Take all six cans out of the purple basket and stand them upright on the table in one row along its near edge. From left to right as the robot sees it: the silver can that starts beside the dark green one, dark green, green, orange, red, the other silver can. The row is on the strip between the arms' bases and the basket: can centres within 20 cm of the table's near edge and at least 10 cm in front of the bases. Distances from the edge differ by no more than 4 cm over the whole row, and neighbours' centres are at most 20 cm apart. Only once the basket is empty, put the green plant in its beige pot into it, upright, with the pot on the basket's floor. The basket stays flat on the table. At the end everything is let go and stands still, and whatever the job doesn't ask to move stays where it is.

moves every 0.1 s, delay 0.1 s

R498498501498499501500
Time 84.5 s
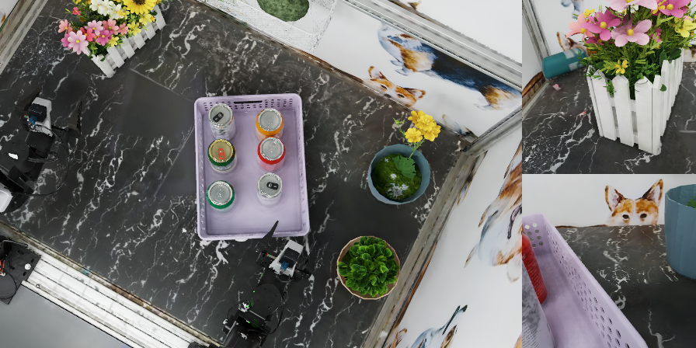C579 R519842280540518590591506458093 L386837357530512595594511469093

R497496502496499502500
R494491505492498503500
R491487509489497504500
R487489511483495506500
R484496509476495509500
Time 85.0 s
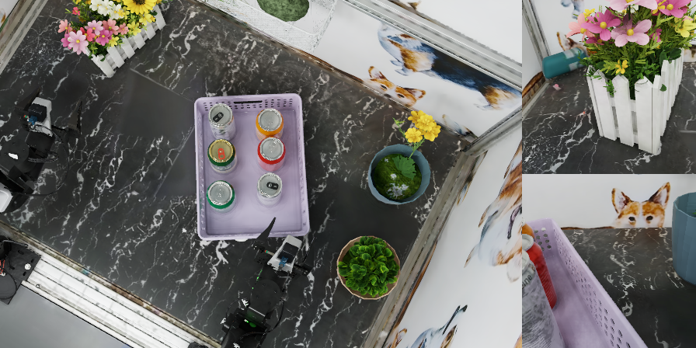C579 R517834283536522591592506461093 L386837357530512595594511469093

R483502506471495510500
R481505503468495510500
R481507500466495510500
R481506499466495509500
R481505498467495508500
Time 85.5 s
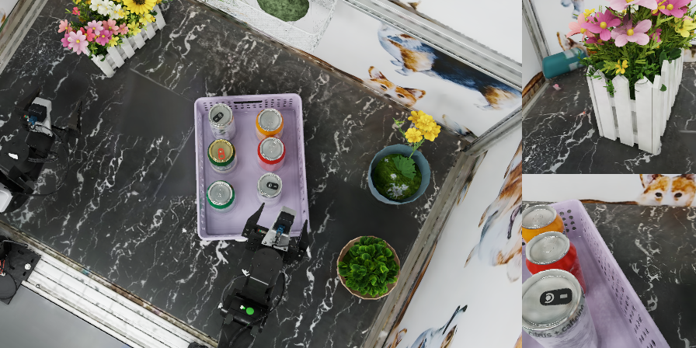C579 R511826290526549583594505468093 L386837357530512595594511469093

R480505497467495508500
R480502495467495507500
R481498495468496506500
R483499493471496504500
R485501490474497503500
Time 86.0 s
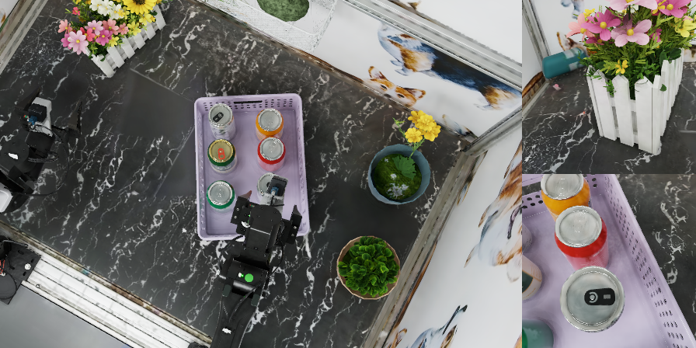C579 R504821295515575564596503473093 L386837357530512595594511469093

R489505487478498502500
R492504487483498502500
R495504488488499501500
R497503491492499500500
R498502494495499499500
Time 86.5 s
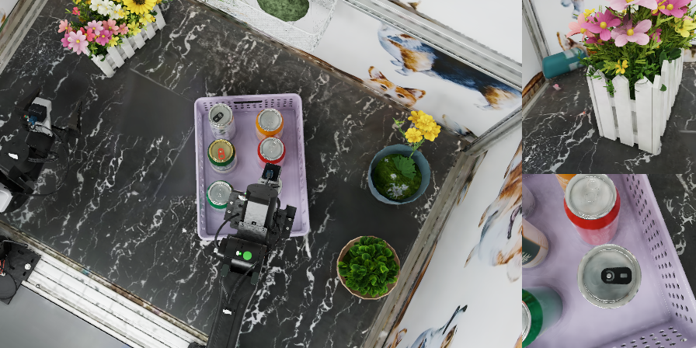C579 R501821293512586550597502474093 L386837357530512595594511469093

R499501497497499499500
hold
hold
hold
hold
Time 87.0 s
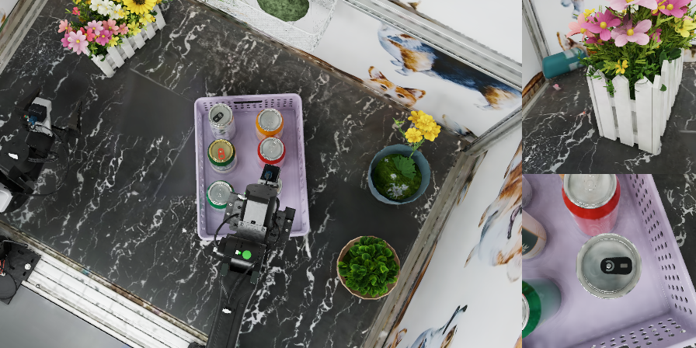C579 R501822292512587548597501475093 L386837357530512595594511469093

hold
hold
hold
R500505503500500500488
R501511506500500500488
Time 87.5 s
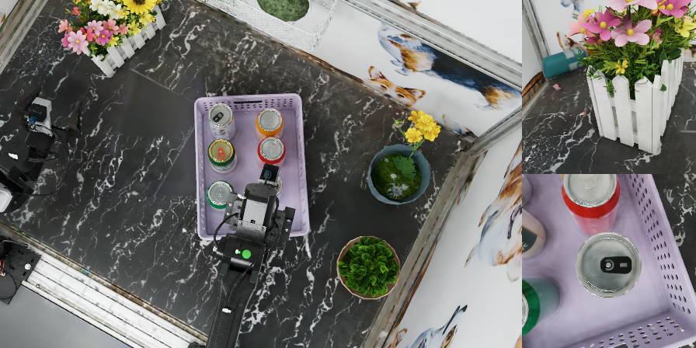C579 R501822292512587548597500475088 L386837357530512595594511469093

R503522512500500500493
R505531517
R506541520
R506541521
R506535521
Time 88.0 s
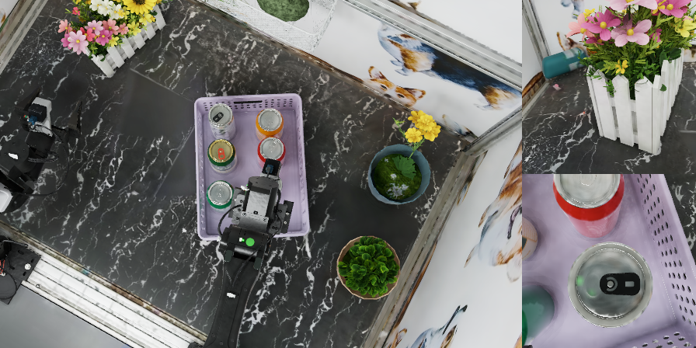C579 R502833297511589545597500475082 L386837357530512595594511469093

R505523518504500499500
R505518516504500499500
R504516513503500499500
R503517511
R502518508
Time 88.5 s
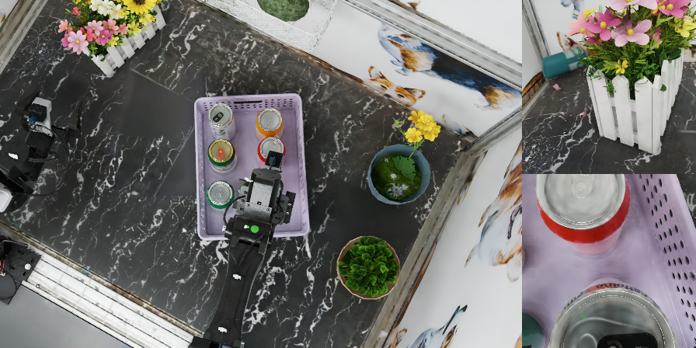C579 R503840303512587547597500475082 L386837357530512595594511469093

R502516506
R501513504
R501512503
R501513503
R501515503
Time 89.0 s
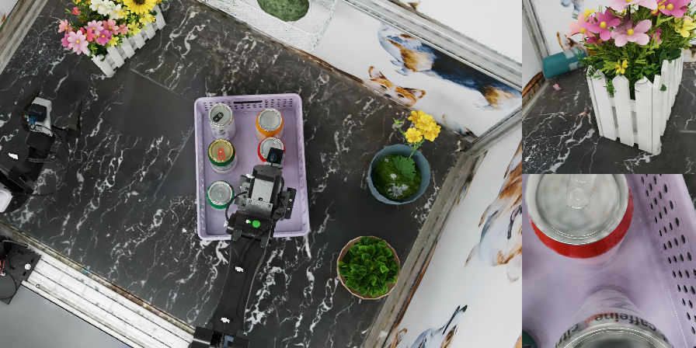C579 R504843305512587548597500476082 L386837357530512595594511469093

R501515502
R500512500
R500509499
R500507499
R500507498
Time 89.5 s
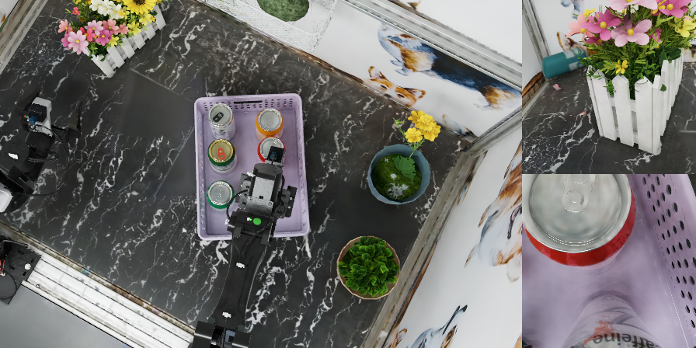C579 R504845306512587548597500476082 L386837357530512595594511469093

R500508498
R500506498
R500503500
hold
hold
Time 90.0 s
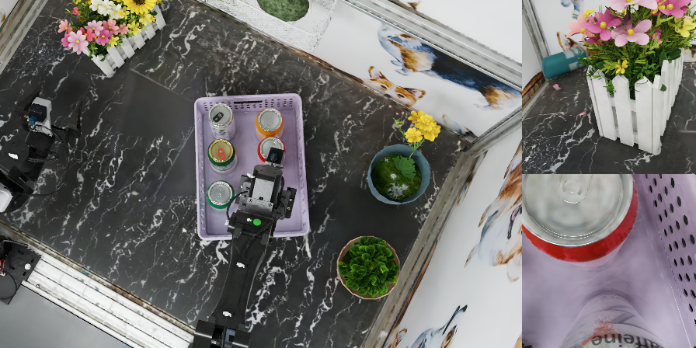C579 R504846306512587548597500476082 L386837357530512595594511469093

hold
hold
hold
R500501499500500501460
R500501499500500501460
R500501499500500501460
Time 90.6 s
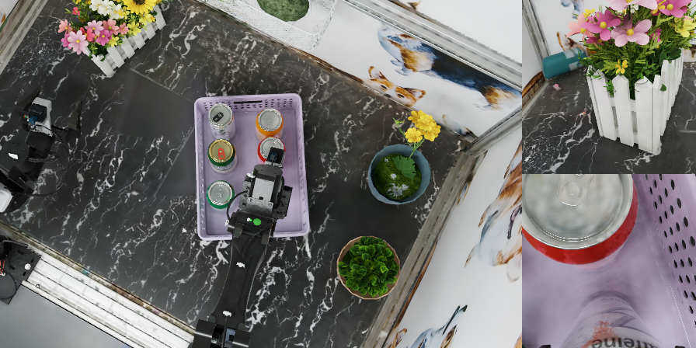C579 R504847306512587548597500475058 L386837357530512595594511469093

R500501499500500501460
R500501499500500500460
R500501499500500500460
R500494499 L505500497499502500500
R500488499 L509499493497504501500
R500475499 L518498486495507502500
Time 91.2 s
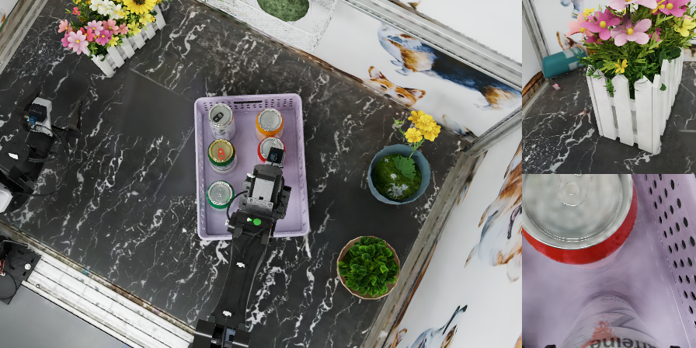C579 R504847306512587548597500476059 L386837356531514594594511468093

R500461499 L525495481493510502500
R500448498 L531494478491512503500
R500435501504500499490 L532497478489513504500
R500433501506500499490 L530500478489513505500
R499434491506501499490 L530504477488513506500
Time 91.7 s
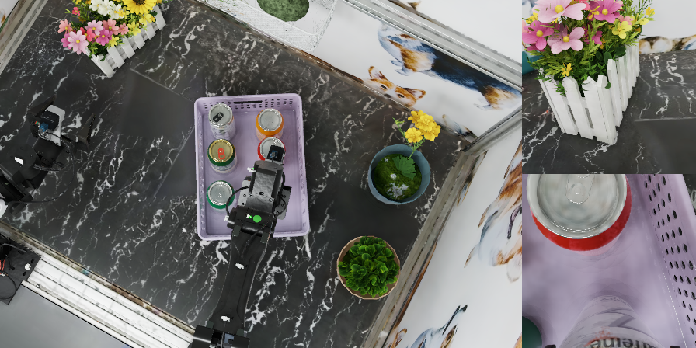C579 R504837304511590542597499475059 L397834348544521587588511453093

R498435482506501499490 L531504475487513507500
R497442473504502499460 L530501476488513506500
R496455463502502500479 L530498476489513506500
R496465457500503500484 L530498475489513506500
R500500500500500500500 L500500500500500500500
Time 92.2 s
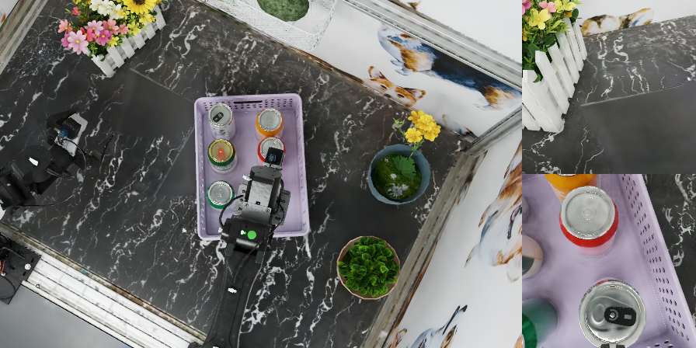C579 R503819297513587548597499475000 L410834339556536575577510437093

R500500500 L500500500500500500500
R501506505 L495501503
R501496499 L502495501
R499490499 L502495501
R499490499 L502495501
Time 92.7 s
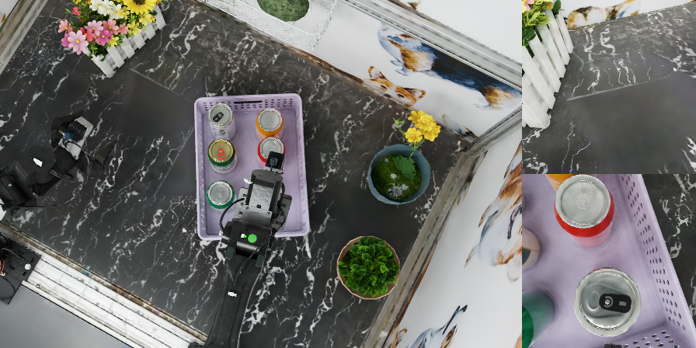C579 R503822297513588546597499475000 L410835338556537574577510436093

R498490494503500500540 L502495501
R496490490503500500540 L502495501
R495490485503500500540 L502495501
R495488485504501499540 L501495502
R495488487504501500535 L501495502
R496490489504501500516 L501496502
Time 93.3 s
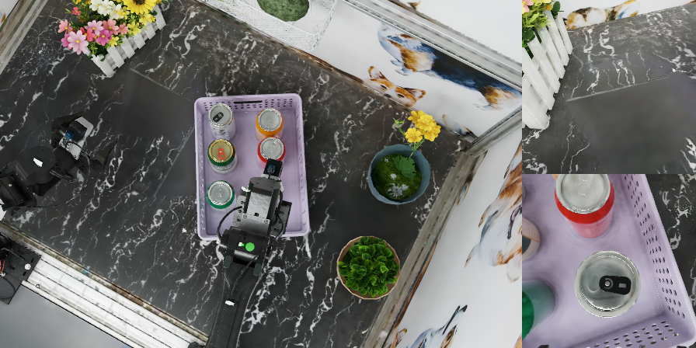C579 R502821293513588546597499475079 L410835338557537574577510436093

R498491491504501500500 L500498501
R497492491504501500500
R496491491504501500500
R497490493504501500500
R498490496504501500500
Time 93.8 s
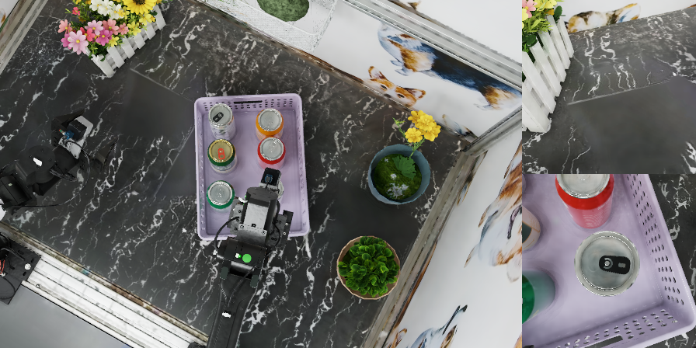C579 R501821289513587547597499475080 L410834339556536574577510437093

R499491498503501500500
R499492499
R499492499
R499492499
R499493499
R499494499
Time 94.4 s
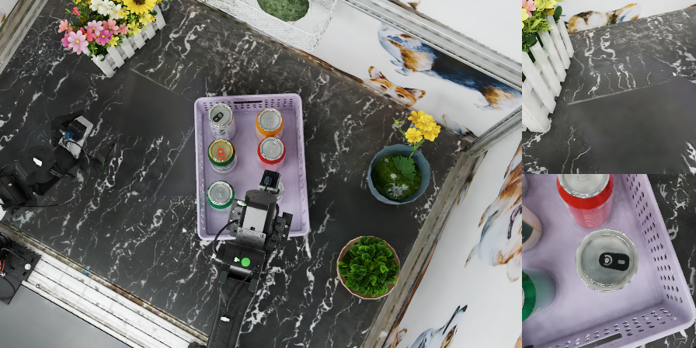C579 R501820289513587548597499474080 L410834339556536574577510437093

R499496500
hold
hold
hold
R501505504
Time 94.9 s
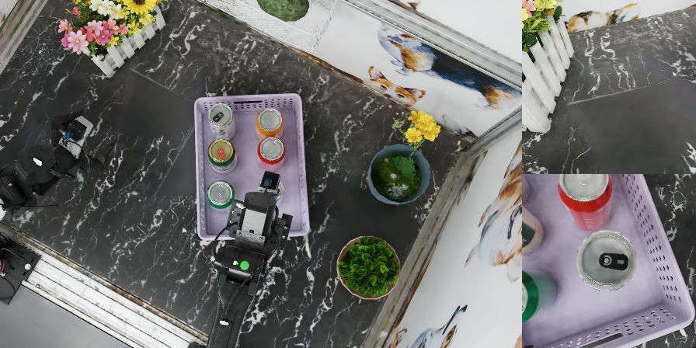C579 R501819288514586549596500474080 L410834339556536574577510437093

R502511507
R503522514
R504535519
R506545524
R506546526
R506539526
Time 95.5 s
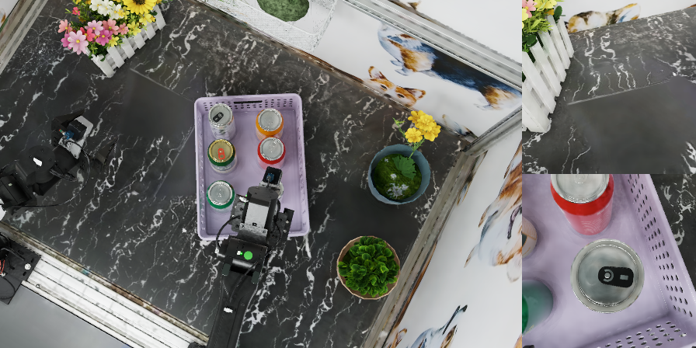C579 R502829293513587548596500473080 L410834339556536574577510437093

R505528521
R504523518
R503521515
R503522513
R502523511
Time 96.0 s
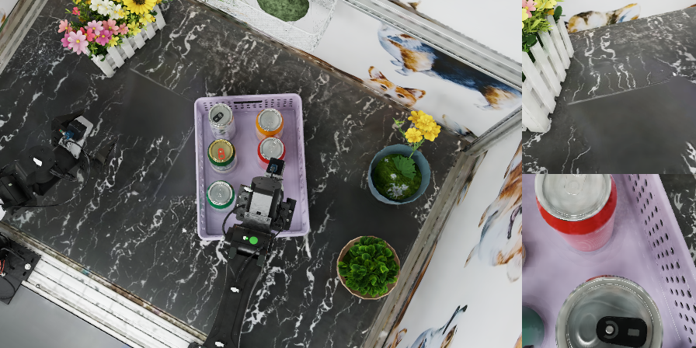C579 R504836300514586550596500473080 L410834339556536574577510437093

R502521509
R501518506
R501517505
R501518504
R501519505
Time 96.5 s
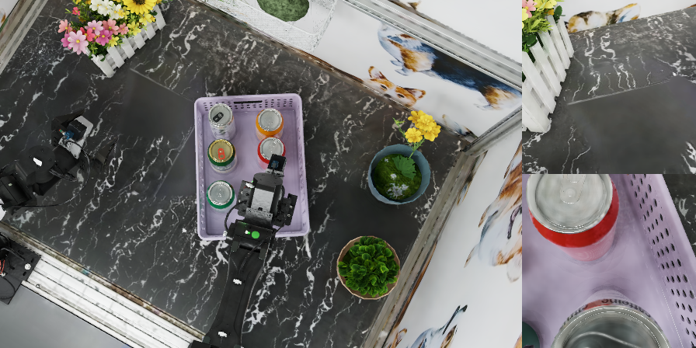C579 R505839302514585551596500473080 L410834339556536574577510437093

R500520504
R500517503
R500515501
R500513500
R499513500
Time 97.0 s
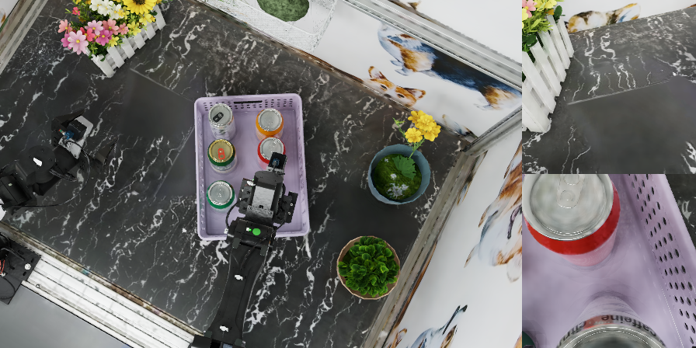C579 R505841303514585551596500473080 L410834339556536574577510437093

R499513499
R499513499
R499512499
R499507500
hold
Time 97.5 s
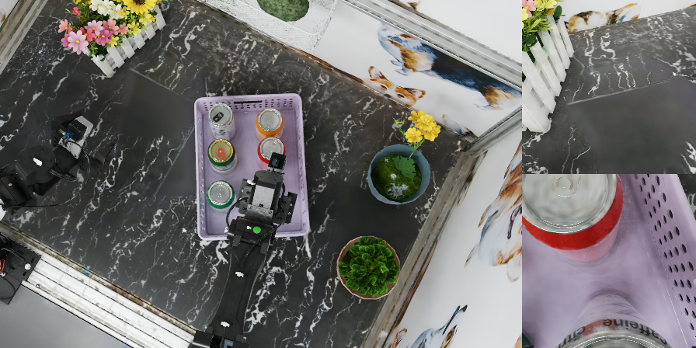C579 R505845303513586549596500474080 L410834339556536574577510437093

hold
hold
hold
hold
R501499499500500500460
R501499499500500500460
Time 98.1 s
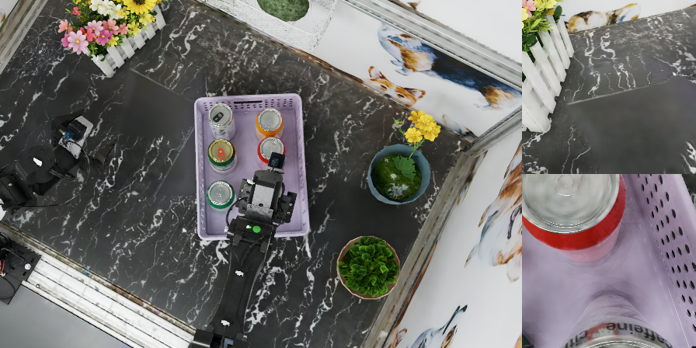C579 R505844303513586549596501474063 L410834339556536574577510437093

R501499499500500500460
R500500499500499500460
R500500499500499500460
R500500499500500500460
R500493499 L503500497499501501500
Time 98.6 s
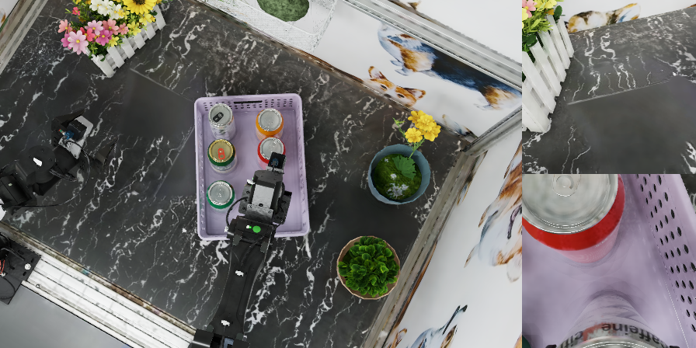C579 R505844303513586549596500474058 L410834339556536574577510437093

R500486499 L507499495498503501500
R500471499 L513498490496506502500
R500457499 L520494487496508503500
R500443500 L525490484495509503500
R501435501506500499490 L527491482494510503500
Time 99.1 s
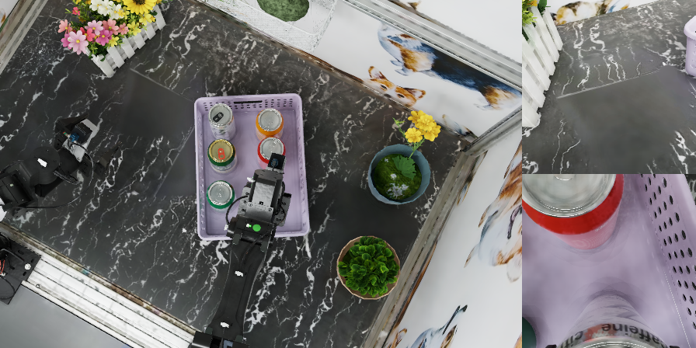C579 R504840301512589544596500473058 L414834335559541569572511432093

R501433497506500499490 L525496482493510504500
R499435485506500499490 L524500481492510506500
R497436477506500498490 L525503480491510507500
R497437471507501498490 L525503480491510507500
R498445465507502498490 L525502480492510507500
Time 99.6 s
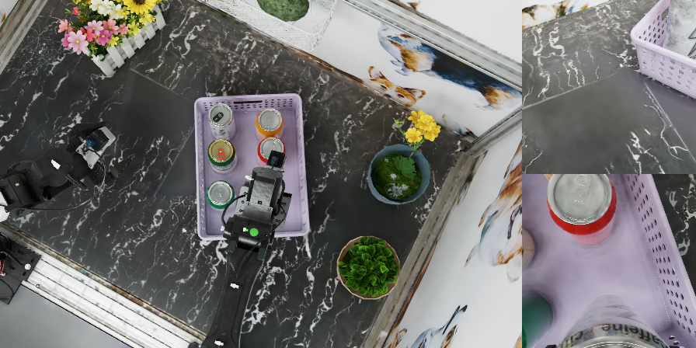C579 R503824296512589543596500473058 L424831328565549558562509422093

R498453462507502498490 L524503480492510507500
R497460458507502498490 L525502479492510507500
R496472455506503498490 L525502479492509507500
R496482453504503499490 L525501479492509508500
R496487454504503499490 L525502479492509508500
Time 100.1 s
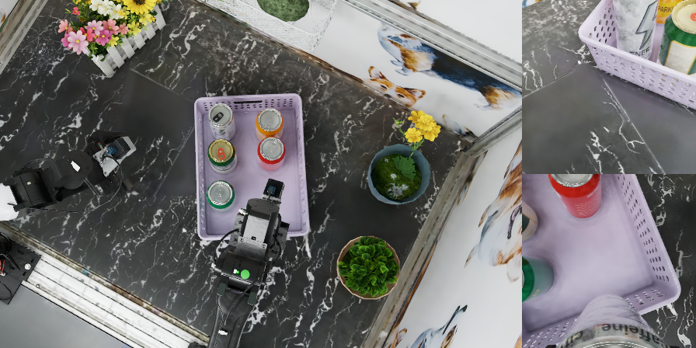C579 R501815279515588545595500470058 L433830320567558546552508415093

R499487471505502499490 L516503485494507506500
R498489472505502499490 L516504484494507507500
R498492471506503498490 L518504482494507507500
R497496463506503498490 L525501479493509508500
R498492472506503498490 L519501484494507506500
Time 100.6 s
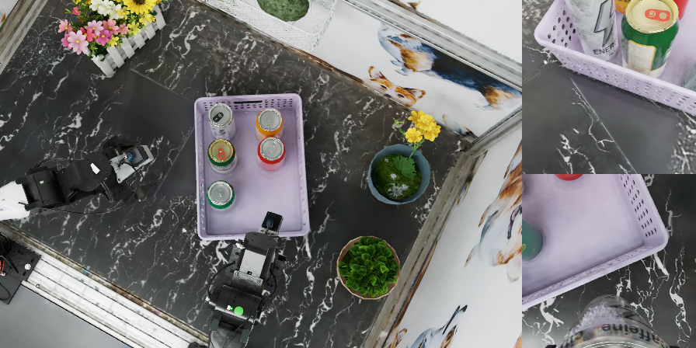C579 R500817264516589543594500465058 L441830314566566536543506410093

R498494474506503498490 L517502484494506507500
R498499474506503498490 L518504482494507508500
R498506466505505498490 L524503478494508509500
R499499476506504498490 L518503483495507507500
R499499477506504498490 L516504482495506508500
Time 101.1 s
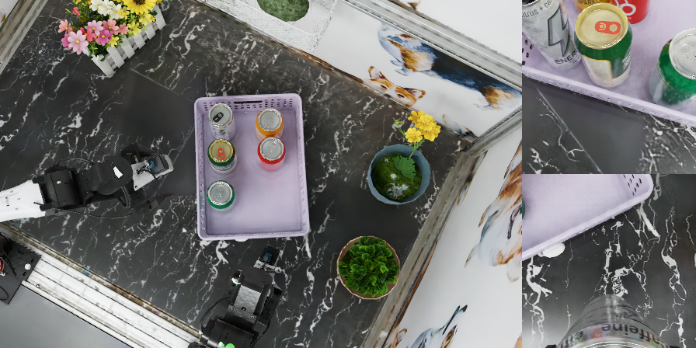C579 R498821249519588543592500460058 L449828308564572527534504406093

R499503477505505498490 L516504482494507509500
R499508473505506498490 L521503480494507509500
R499504477505505498490 L518505482495507508500
R500501482505505498490 L512507484495505508500
R500499487504504498490 L509508486496505508500
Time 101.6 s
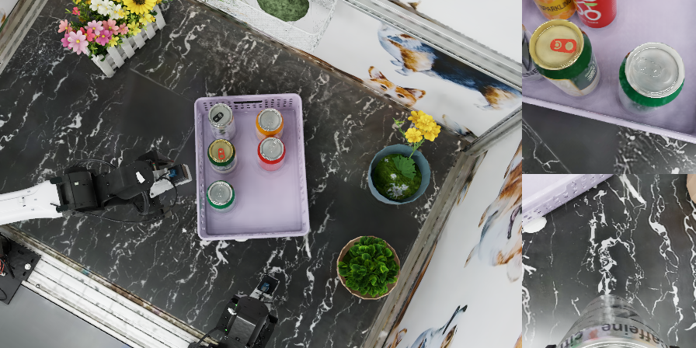C579 R497825238523587543588500453058 L456827302561577519527502404093

R500500490504503498490 L509506488496504507500
R500499491504503498490 L509506489497504506500
R501497493505503497490 L507506490497503505500
R501495496505502497490 L506507492497503504500
R502494497505502497490 L506506492497503504500
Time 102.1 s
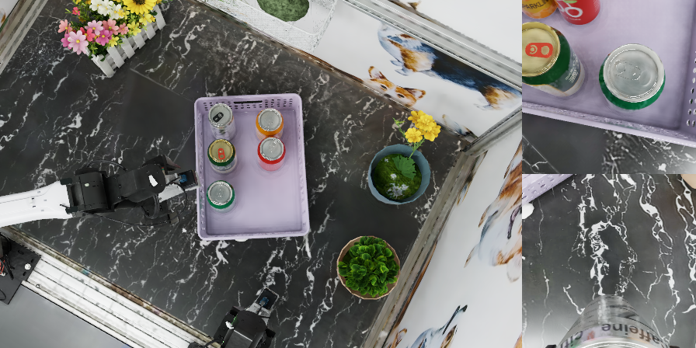C579 R496828233525587542586500449058 L459827299558580516524502403093

R503494497504502498490 L507506493497503504500
R503495496504503498490 L508505492498503504500
R501496497504502497490 L507505492498503504500
R500494499505500497490 L505506493498502503500
R501493502505500497490 L504506495498502503500
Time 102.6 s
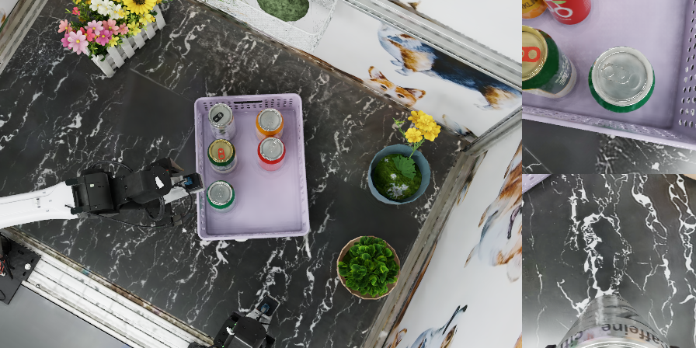C579 R496830230526588541584500446058 L460827298556582514522501403093

R502491504505500497490 L503507497498501503500
R503491505505500497490 L503506497
R503491504505500497490 L503506497
R503491504505500497490 L504506497
R503491505504500497490 L503505497
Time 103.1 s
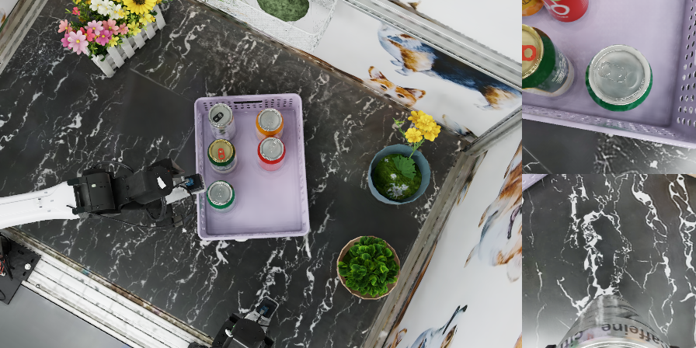C579 R496830230527587541584500446058 L461827297555583513522500402093

R503492505504500498490 L502503498
R503493505503500498490
R503493504503500498490
R502494504
R501495503
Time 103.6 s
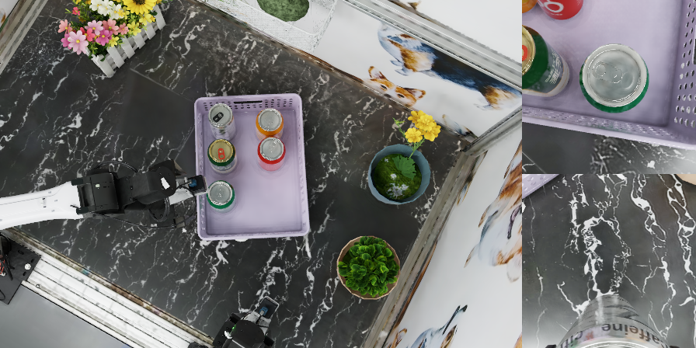C579 R497829231528586543584500446058 L461828297554583512521500402093

R501496502
R501498500
hold
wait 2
R499506500 L504505501500500500494
R499511500 L509510501500500500494
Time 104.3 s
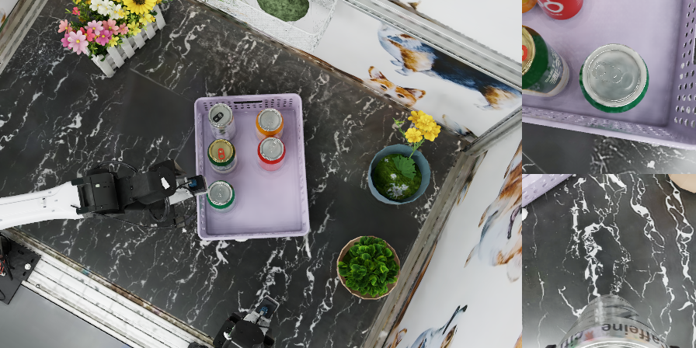C579 R497828231528585544584500446058 L461828297554583512521500402090

R500523499 L517519503
R499535499 L525524504
R499538499498501502490 L531528505501501497500
R500532500 L532526505501501496500
R501525501 L530522505501501495500
